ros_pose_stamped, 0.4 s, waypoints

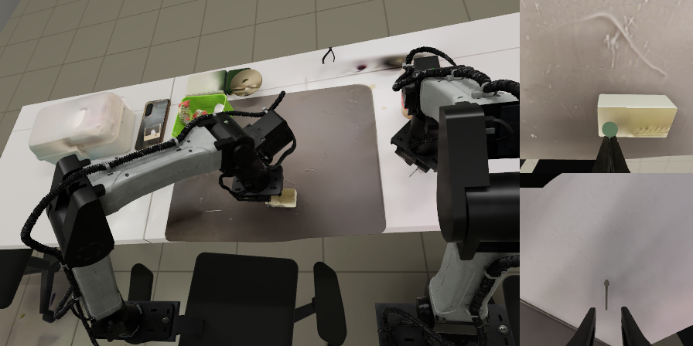R 311 -321 31, -1 0 -100, -73 -68 1, 25. L 258 0 45, -2 0 -100, -5 -100 0, 1. Camera -27 -189 717, 44 27 -86, 4 -96 -28
right_pose: {position: {x: 0.3106, y: -0.3209, z: 0.0306}, orientation: {x: 0.917, y: -0.399, z: -0.007, w: 0.002}}
right_gripper: {position: 0.0250}
left_pose: {position: {x: 0.2576, y: -0.0003, z: 0.0447}, orientation: {x: -1.000, y: 0.024, z: 0.008, w: 0.000}}
left_gripper: {position: 0.0010}

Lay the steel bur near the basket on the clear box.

right_pose: {position: {x: 0.3106, y: -0.3210, z: 0.0309}, orientation: {x: 0.917, y: -0.399, z: -0.007, w: 0.002}}
right_gripper: {position: 0.0244}
left_pose: {position: {x: 0.2578, y: 0.0001, z: 0.0415}, orientation: {x: -1.000, y: 0.025, z: 0.004, w: 0.003}}
left_gripper: {position: 0.0000}
